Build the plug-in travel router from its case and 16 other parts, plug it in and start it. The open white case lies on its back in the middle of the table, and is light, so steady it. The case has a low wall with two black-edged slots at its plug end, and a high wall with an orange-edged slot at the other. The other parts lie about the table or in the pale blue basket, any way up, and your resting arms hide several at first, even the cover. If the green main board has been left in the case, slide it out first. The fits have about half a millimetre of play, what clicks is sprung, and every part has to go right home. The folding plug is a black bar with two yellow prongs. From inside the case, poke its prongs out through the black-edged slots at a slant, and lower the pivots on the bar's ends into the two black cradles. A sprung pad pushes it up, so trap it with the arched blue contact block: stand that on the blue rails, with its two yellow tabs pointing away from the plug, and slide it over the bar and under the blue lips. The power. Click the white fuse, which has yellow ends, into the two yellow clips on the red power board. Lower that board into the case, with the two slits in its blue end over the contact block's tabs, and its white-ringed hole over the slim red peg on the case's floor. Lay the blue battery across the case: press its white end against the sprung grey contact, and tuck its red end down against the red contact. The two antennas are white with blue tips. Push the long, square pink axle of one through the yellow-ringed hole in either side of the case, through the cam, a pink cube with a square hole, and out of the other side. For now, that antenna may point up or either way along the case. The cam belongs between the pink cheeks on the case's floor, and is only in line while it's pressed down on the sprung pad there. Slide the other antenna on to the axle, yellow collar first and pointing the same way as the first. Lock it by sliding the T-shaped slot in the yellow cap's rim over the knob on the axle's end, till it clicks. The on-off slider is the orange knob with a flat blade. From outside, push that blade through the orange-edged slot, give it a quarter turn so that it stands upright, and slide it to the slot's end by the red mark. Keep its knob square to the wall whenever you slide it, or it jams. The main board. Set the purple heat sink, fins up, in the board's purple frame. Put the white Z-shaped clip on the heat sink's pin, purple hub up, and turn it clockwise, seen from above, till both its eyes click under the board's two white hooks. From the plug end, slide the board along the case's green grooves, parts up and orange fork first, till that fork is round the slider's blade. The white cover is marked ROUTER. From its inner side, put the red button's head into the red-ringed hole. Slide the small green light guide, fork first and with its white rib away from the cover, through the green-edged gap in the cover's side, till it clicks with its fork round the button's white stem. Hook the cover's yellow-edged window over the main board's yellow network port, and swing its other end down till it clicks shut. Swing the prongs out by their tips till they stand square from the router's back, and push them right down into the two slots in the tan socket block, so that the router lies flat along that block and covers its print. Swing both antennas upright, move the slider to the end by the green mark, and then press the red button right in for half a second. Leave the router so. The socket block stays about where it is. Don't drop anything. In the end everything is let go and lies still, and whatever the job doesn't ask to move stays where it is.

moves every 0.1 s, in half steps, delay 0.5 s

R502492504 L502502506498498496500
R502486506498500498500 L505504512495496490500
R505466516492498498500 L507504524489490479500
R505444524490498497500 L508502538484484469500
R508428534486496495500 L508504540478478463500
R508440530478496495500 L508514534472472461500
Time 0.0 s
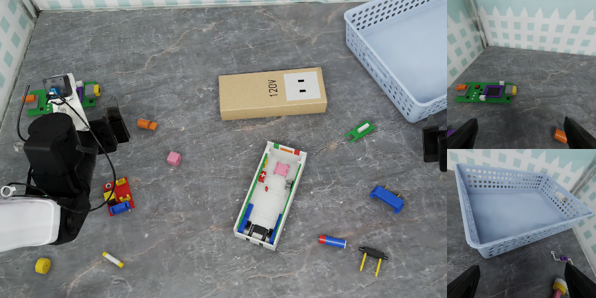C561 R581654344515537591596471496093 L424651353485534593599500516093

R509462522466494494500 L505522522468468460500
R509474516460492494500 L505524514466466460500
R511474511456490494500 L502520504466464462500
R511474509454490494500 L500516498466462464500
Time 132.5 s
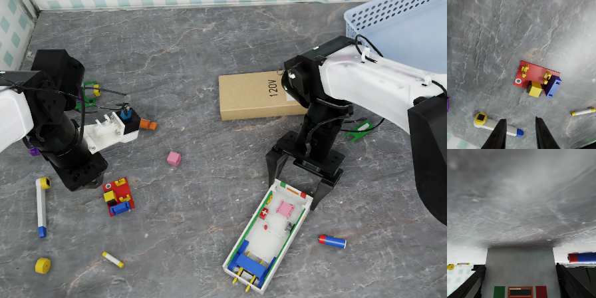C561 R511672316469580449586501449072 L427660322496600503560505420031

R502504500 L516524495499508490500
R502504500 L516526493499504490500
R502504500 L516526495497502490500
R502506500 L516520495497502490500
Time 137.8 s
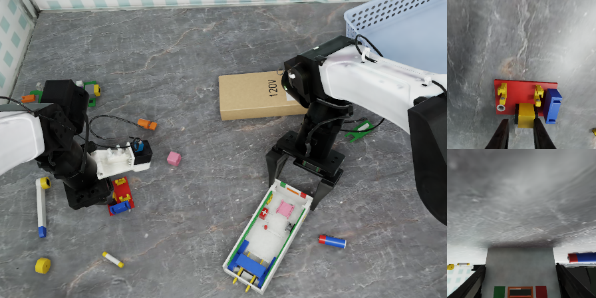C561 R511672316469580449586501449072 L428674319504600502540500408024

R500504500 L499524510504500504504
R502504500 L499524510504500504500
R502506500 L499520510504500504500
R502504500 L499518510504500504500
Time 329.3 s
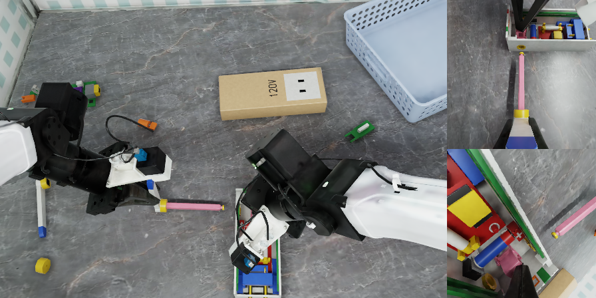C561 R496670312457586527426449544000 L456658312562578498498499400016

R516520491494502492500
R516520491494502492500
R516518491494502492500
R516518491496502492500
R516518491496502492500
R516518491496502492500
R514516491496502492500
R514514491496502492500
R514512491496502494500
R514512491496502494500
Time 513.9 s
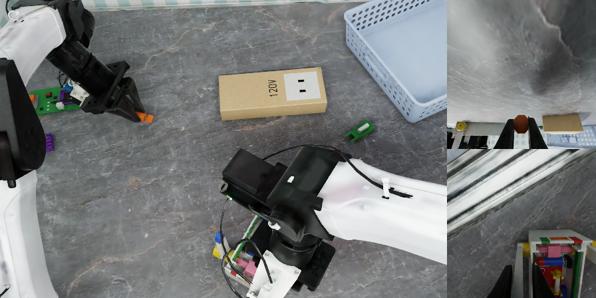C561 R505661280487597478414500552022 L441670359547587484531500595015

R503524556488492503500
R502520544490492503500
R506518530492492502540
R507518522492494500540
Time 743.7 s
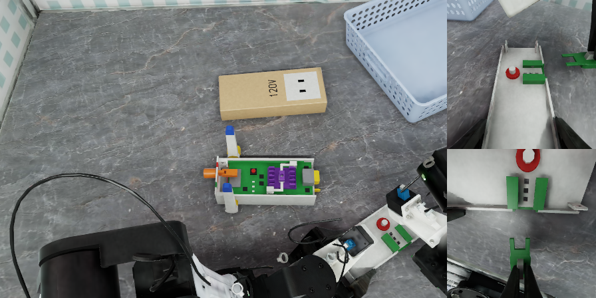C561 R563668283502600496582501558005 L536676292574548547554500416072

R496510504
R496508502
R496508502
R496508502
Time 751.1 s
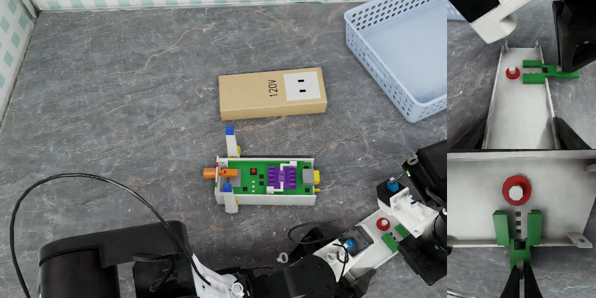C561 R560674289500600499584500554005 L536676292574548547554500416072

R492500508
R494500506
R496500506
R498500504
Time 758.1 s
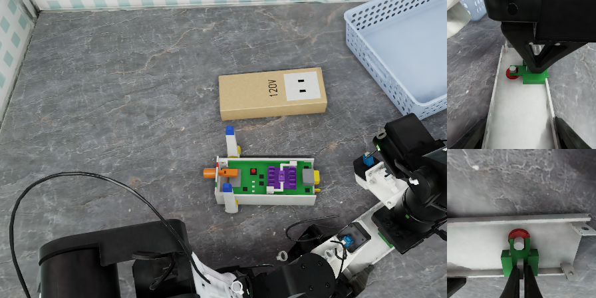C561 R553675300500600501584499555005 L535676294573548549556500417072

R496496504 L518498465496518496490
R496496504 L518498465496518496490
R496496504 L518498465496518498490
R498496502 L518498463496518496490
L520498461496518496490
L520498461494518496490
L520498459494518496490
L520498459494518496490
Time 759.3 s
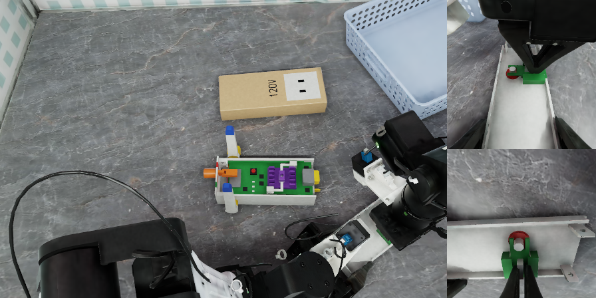C561 R552674302499600503584499555005 L535676295572547551557501418072

R500500500500500500500 L500500500500500500490
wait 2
R504502492 L503502490
R505504488 L505502488496504498490
R505504488 L505502488496504498490
R505504488 L505502486496504498490
R505504488496500498514 L505502486496504498490
R505504488 L505502486496504498490
R511506481494498494500 L505502486496504498490
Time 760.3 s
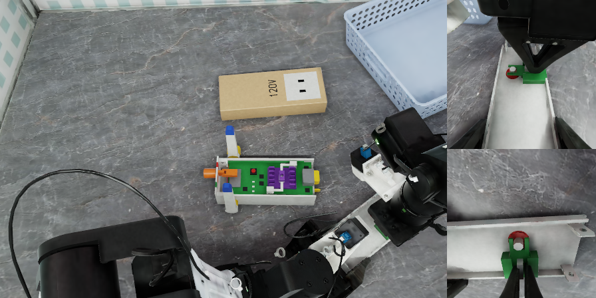C561 R551674303498600506584499554006 L534676296571547553558504419072

R532524454483494483491 L505502488496504498490
R539532446477494479495 L505500488496504498490
R537530448479494479495 L505500488498506498490
R532524456481494483500 L507500488498506500490
R524518471487494487500 L507500488498506500490
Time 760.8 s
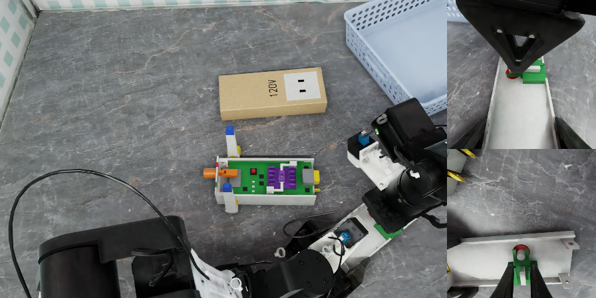C561 R547671309491599513585501552018 L534676296571547553559503419072

R513510485494496492500 L507500488
R509508489496498494500 L505500488
R508506492 L505500488
R506504492 L505500490
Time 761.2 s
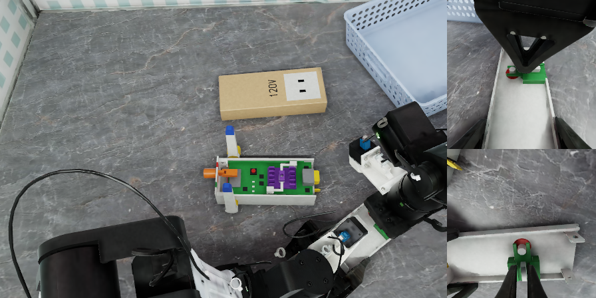C561 R549672305493599508585501552011 L534676296571547553559502419072

R506502494 L505500490
R502488498 L505500490
R494472508 L505500490
R494452508 L505500490
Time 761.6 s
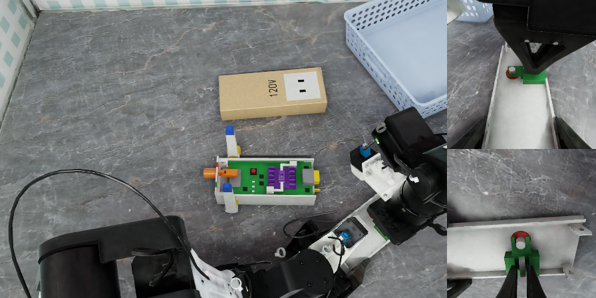C561 R550673303497600506584500554010 L534676296571547552558502419072

R491430511506500506500 L505500490
R489420517508500508500 L505500490
R489422517508500508500 L506500492
R491446511506500506500 L504500492
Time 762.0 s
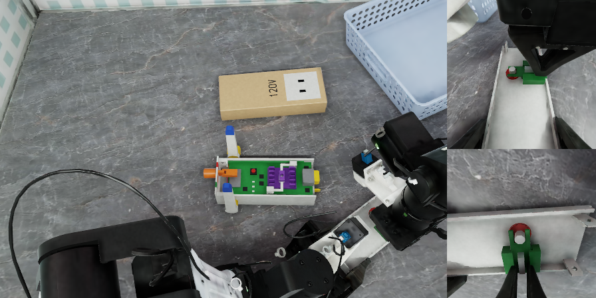C561 R552675301500600502584499554010 L534676296571548552558502419072

R492466508506502506500 L504500494
R491476511506502506500 L504500494
R489476515508502508500 L504500494
R489476519510502507500 L502500496
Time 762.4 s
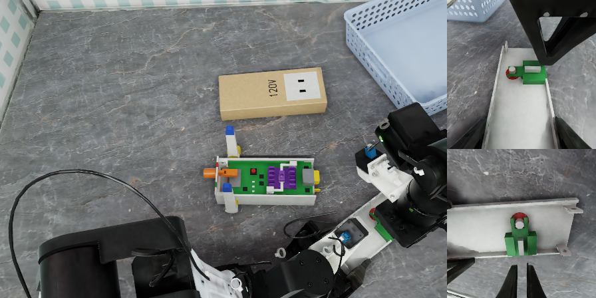C561 R553668300500600501584499555010 L534676296571548552558502419072

R487476521510502507500 L502498496
R487478521510502507500
R491486515508502506500
R494494506
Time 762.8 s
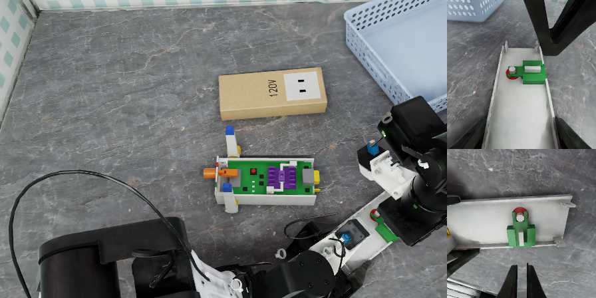C561 R553665299501600499584499555010 L535676295571548551558502418072

R496500504
R496502504
R496502502
R496502502
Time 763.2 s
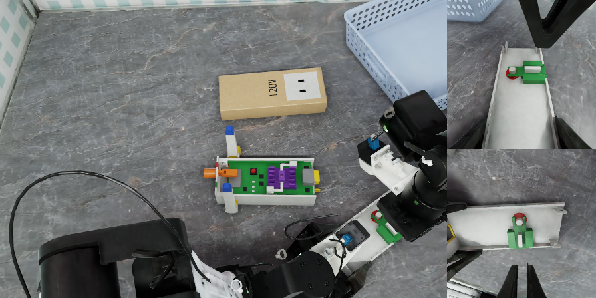C561 R552663301500600503584499555010 L535676295572548551557502418072

hold
hold
hold
hold
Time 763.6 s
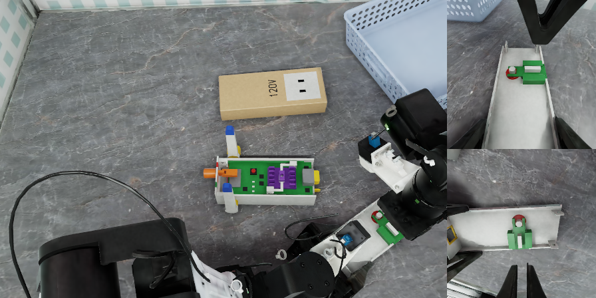C561 R552662302499600504584498554010 L535676295572548551557501418072

hold
hold
hold
L500500500500500500516
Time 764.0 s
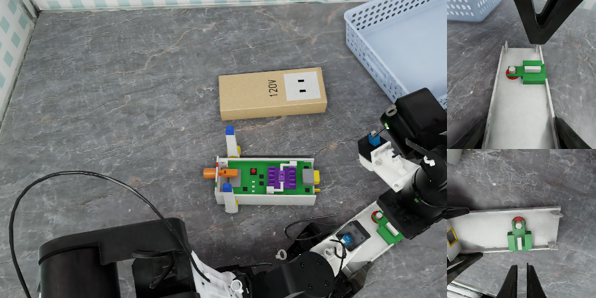C561 R552662302499600505584499554010 L535676295572548551557501418072

L500500502500500500516
L500496504502498498512
L500496506
R502502498498500500540 L492490500
R502502498498500500540 L484484493
R502502498498500500540 L469470486
R502502498500500500540 L459456484
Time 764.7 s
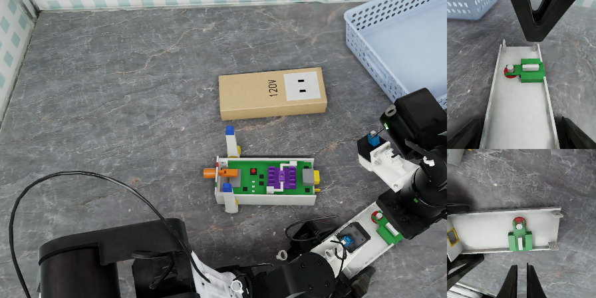C561 R551662302498600505584499554010 L535677294572549549556501417086

R502502498500498500534 L468438498504494496500
R502502498500496500514 L485422511506490492500
R502502500500486498500 L498396530507486484500
R500502500498476498500 L504368544509482477500
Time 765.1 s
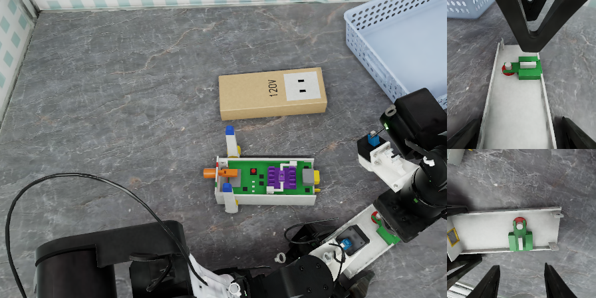C561 R551662302498600505584499554053 L534677292572549548555501416087

R500502500498476498500 L513368549508482472500
R498502500498472498500 L507362560510478469500
R496500500500468498500 L500362572510474469500
R498500502500476498500 L510372568512476467500
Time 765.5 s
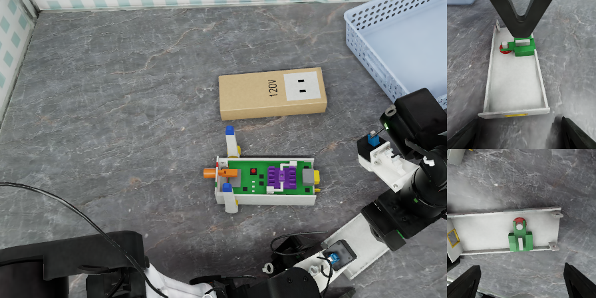C561 R551662302498600505584499555091 L526676286568558544552504414087

R496500502500472498500 L510358570514476463500
R496500502500480498500 L519376559514480463500
R496498502500474498500 L502370572514474463500
R494498504500470498500 L490364583516470461500
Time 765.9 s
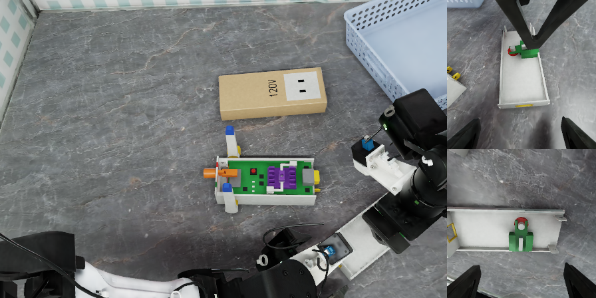C561 R551663302498600504577499563091 L522669287565561544553506415087

R494498504500474498500 L498372576516474461500
R494498504500472498500 L490370577518472463500
R494494506502478500500 L499390564516476465500
R494494506502474500500 L482388571516472467500
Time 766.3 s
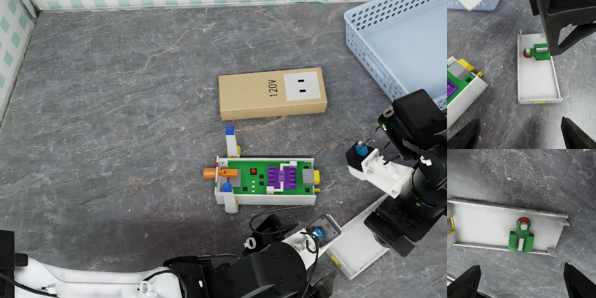C561 R551663302499600503570499571091 L517663291562563547556506418087

R492494506502470500500 L466386580518468465500
R492494506502464498500 L451382587520464465500
R492494506500470500500 L464394574520470467500
R492494508500468500500 L460412568518470469500
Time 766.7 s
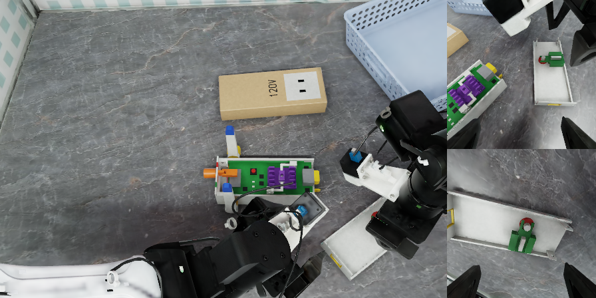C561 R551663301499600502562499579091 L512657296560562551562506421087

R492494508500466498500 L450424569518468471500
R492494506500464498500 L434428574520464471500
R490494507500458498500 L442438571522464469500
R492494504500456498500 L455450566524468469500
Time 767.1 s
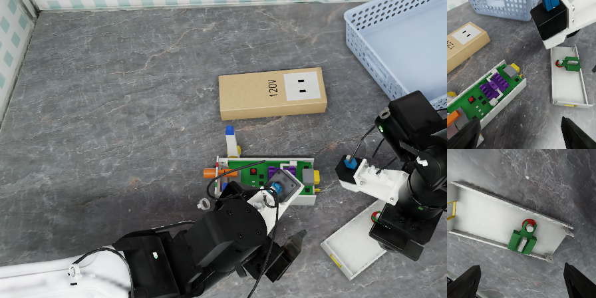C561 R551664301499600502551498586091 L504652302556561557568505427087

R492494504500460498500 L469456562524472469500
R494496504500456498500 L489442559528476466500
R492496504500450498500 L505428558530478462500
R492496506500444498500 L519416557532482462500
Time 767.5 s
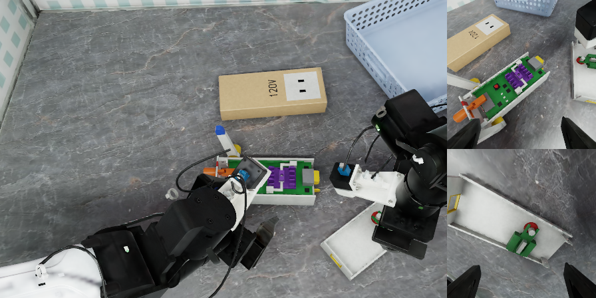C561 R550664302499600502538498592091 L493653307549562561575506434087

R490496507500442498500 L519412557530482464500
R490496507500440498500 L519410557530482464500
R490496507500440498500 L519410555528482464500
R492496506500438498500 L519412555528482466500
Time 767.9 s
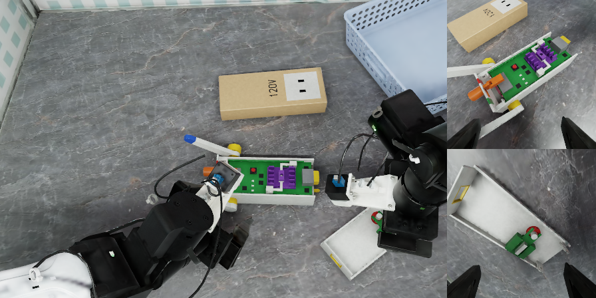C561 R550664302500600502520499598091 L485660308543565563579507439087

R492496506500438498500 L517414553528482466500
R492496504500438498500 L519416549526484469500
R490496505498438498500 L522422541524488471500
R492502506498444498500 L524432531521492473500
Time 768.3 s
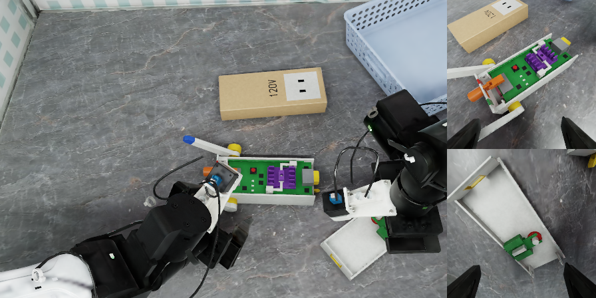C561 R549664302500600501494499600091 L485661308544563564579506439087

R492506504498448498500 L523440523517496475500
R494510502500464498500 L521452517511498479500
R494514502500476500500 L517464511507500486500
R498518502500484500500 L512480507506500492500
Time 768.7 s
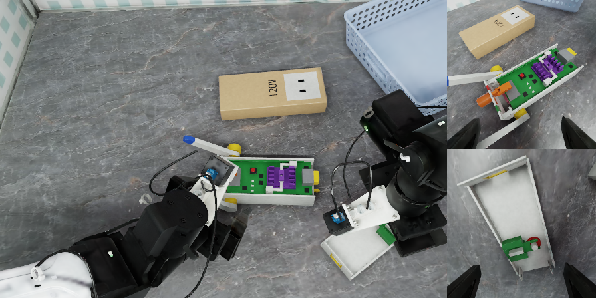C561 R548665303500600501466500594091 L484658311543559569582507443087

R500522498498488498500 L506494502
R502518494496492498500
R502514494498494498500 L500508496
R502512494 L500510496
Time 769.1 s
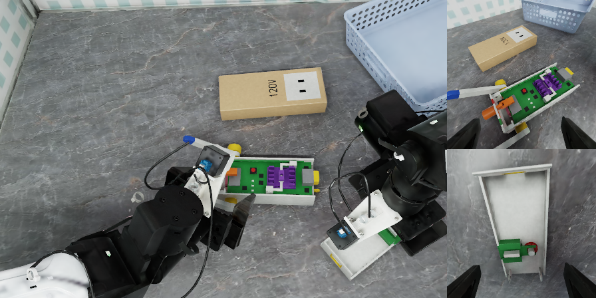C561 R547666303500600500447500585091 L486651314545551573584503446087

R504510492 L500510496
R502508494 L498510496
R502506494 L498510496
R504506492 L498508498
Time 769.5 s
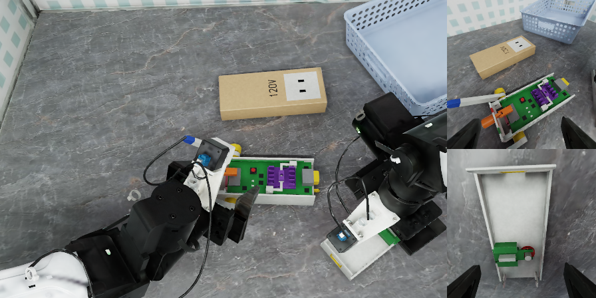C561 R547668304500600501443499582091 L487648315547547575584501447087

R504506492 L498510498
R504506492496498496500 L496508498
R504504492 L498506498
R504504494 L498504498
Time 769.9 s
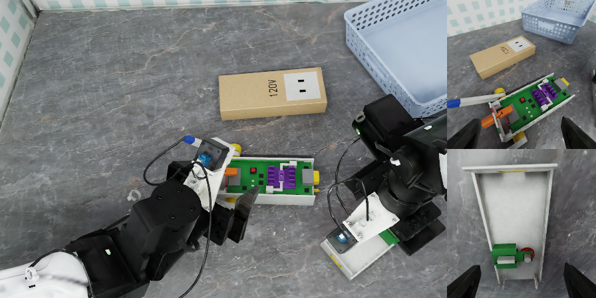C561 R547669304499600502443498582091 L487648315547547575584501447087

R504500494 L498504498
R504500496 L498504498
R504500496 L498504498
R504500496 L498504498
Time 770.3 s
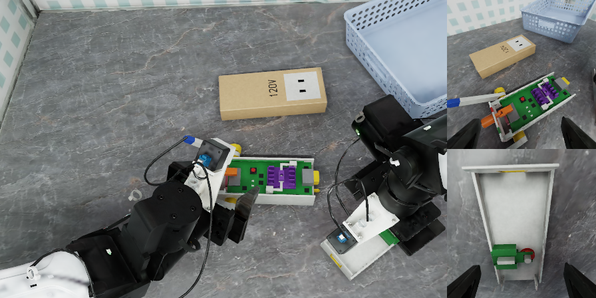C561 R547669304500600501442499582091 L487649315547547575584501447087

L498504498
hold
hold
hold
hold
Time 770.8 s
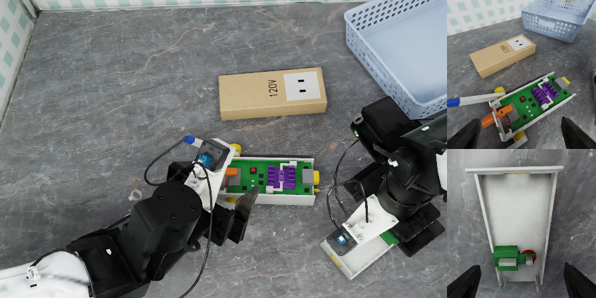C561 R547669304500600500442500582091 L487649315546548575584501447087

R502508502
R502514502
R504524502
R500528506502498502500
R499526510
R497518514506498504500
R495514516506498506500
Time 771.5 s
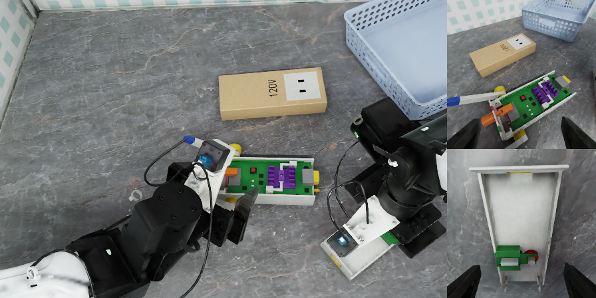C561 R547670303501600499442501581091 L487650315546548574584502446087

R495514516506498506500
R495518514504500504500
R495516512
R495514512504502504500
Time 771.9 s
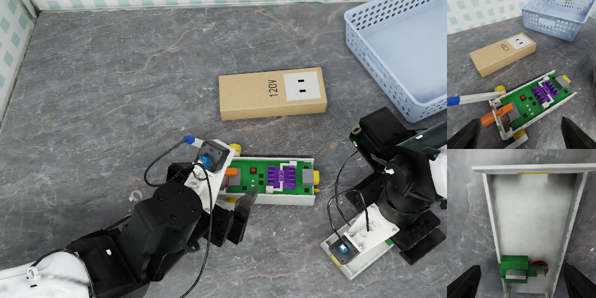C561 R548674301503600497441504581091 L487650315546548574584502446087

R495508512506502504500
R497506512504502504500
R497502512504502504500
R497502512
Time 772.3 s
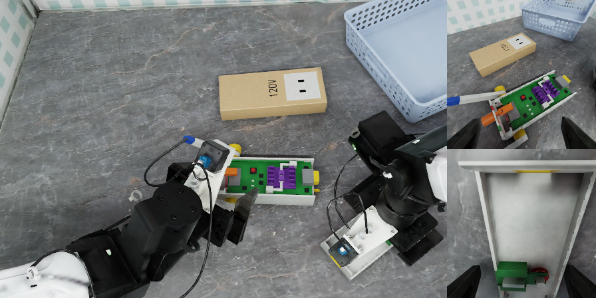C561 R548676301502600498440503580091 L487650315546548574584502446087

R497500510504502504500
R497500510
R496500508
R498500506
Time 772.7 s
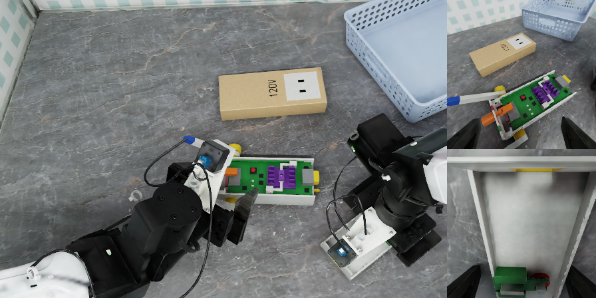C561 R548678302502600498440503580091 L487650315546548574584502446087

hold
hold
hold
hold
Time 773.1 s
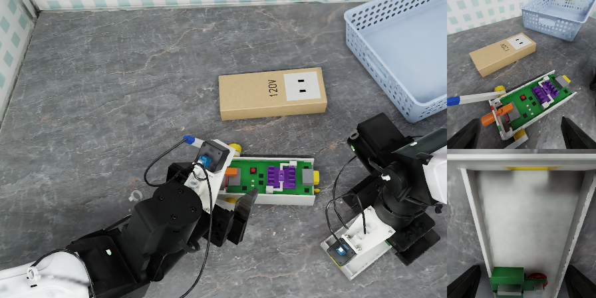C561 R548678302502600499440502580091 L487650315546548574584502446087

hold
R498500498500500502492
R498500498500500500492
R498500498500500500484
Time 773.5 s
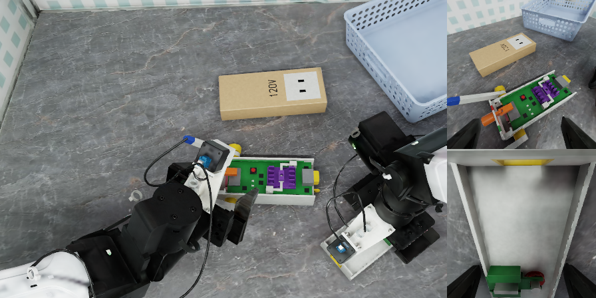C561 R548678303501600500441501581091 L487650315546548574584502446087

R498498502500500500484
R498498500500500500484
R500498500500498500484
R500498500500498500492
R500498500500500500492
R500498500500500500492
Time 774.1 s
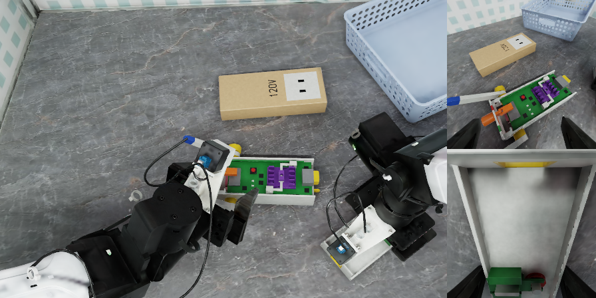C561 R548678303501600500441501581076 L487650315546548574584502446087

hold
hold
hold
R500494500
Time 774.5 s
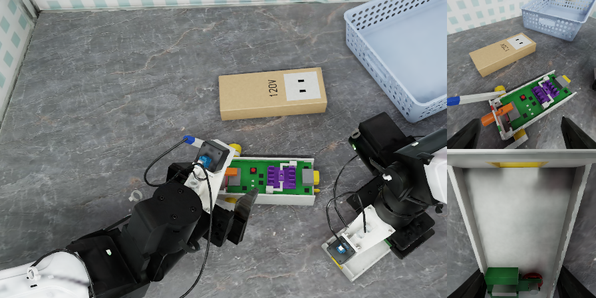C561 R548678303501600500441501581072 L487650315546548574584502446087

R500488500
R504468500
R506450500
R506430506
R506422508504500504490
R497438510507500512490
R487454511509500520490
R467472522516500529490
R452480535522500539490
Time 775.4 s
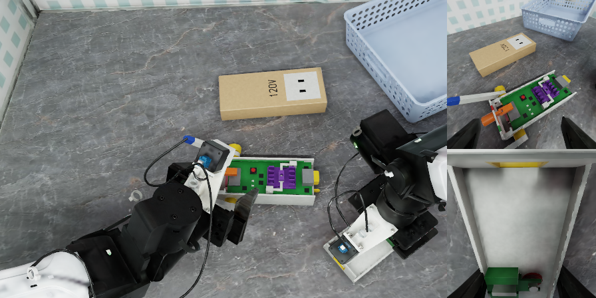C561 R548675303501600499441501581072 L487650315546548574584502446087

R442484545529500547490
R439482551531498550490
R435472558535496552490
R433460560539494552490
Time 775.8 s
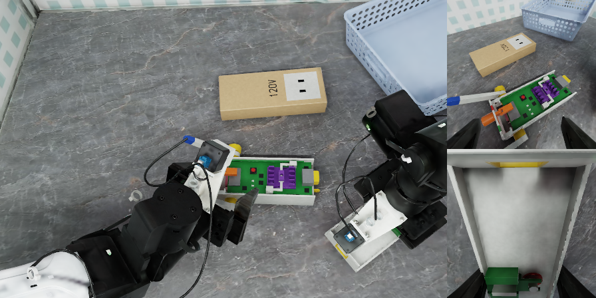C561 R547666304495600503442495581072 L487650315546548574584502446087

R433450558541492552490
R435444558543490554490
R439436553543490554490
R443430551545488552490
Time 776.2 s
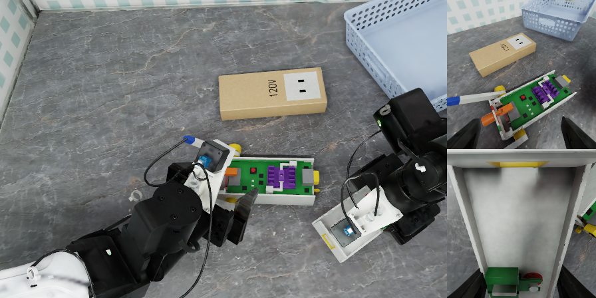C561 R541665308477597512445477580072 L487650315546548574584502446087

R444420545547484552490
R446412541549482551490
R452408533549480549490 L506498500500506502505
R455402528551480549490 L514496499502512502505
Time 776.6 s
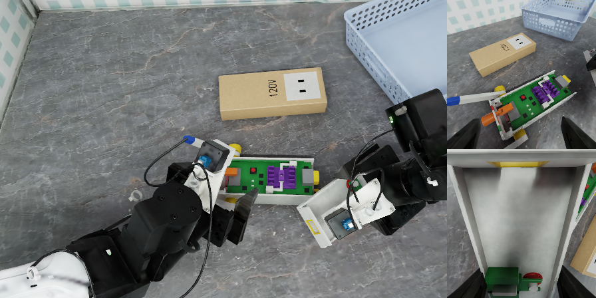C561 R534662313456587523451455575072 L487650315546548574584502446087

R459398520553478547490 L530492496506526506500
R463396512554476545490 L542486498510536507500
R468394504554474543490 L552480499516544507500
R472392496556474541490 L560474499518550507500
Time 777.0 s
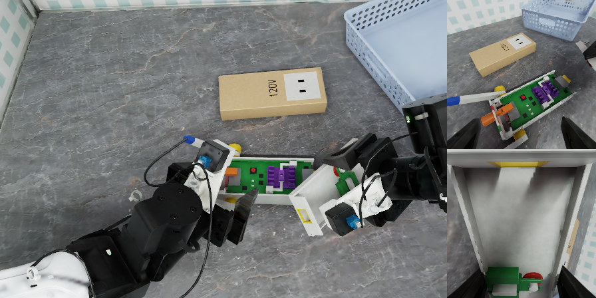C561 R528655317438571533459435564072 L487650315546548574584502446088

R477392487558472539490 L564464499524554505500
R481392479560470537490 L566456498526556503500
R486394471560470535490 L564456497530556500500
R490398462562470533490 L562456495532556500500
